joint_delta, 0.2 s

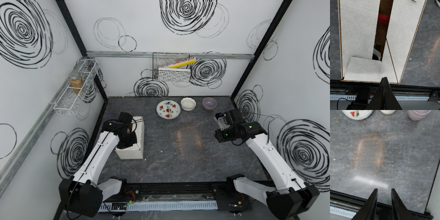R joints 13 63 66 -68 -1 0, 236 -240 210, 41 10 -91, 26 -97 1, 29. L joints -12 67 62 -72 0 -27, 213 253 165, 21 -7 -98, 24 -96 12, 0. Camera -138 82 884, 64 -3 -77, -2 -100 2

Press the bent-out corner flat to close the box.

R500500500500500500501 L500493507480494502500
